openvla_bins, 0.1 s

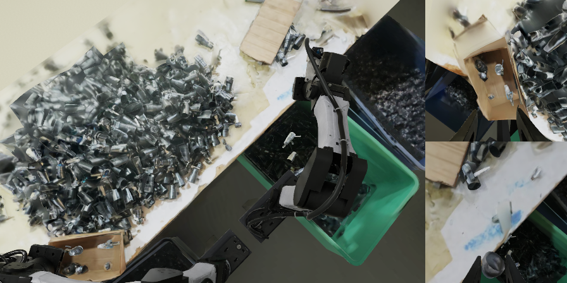R 274 -166 965, -2 -26 96, 100 7 3, 24. L -381 290 750, -21 18 96, 19 -96 22, 42. Camera 993, 0 -21 -98

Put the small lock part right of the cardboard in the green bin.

125 141 128 124 129 130 56 128 128 128 128 128 128 117
